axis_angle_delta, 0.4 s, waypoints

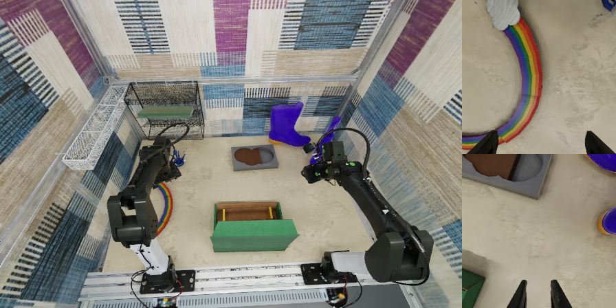R 348 -268 181, 54 19 -82, 34 -94 1, 21. L 366 342 128, 14 17 -97, 54 -84 -7, 78. Camera -104 67 878, 63 -2 -77, -4 -100 -1

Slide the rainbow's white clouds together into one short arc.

right position: 0.0 0.0 0.0; gripper: 2.2
left position: 7.4 12.1 -3.4; rotation: 0.26 -0.47 0.84 17.1; gripper: 8.4
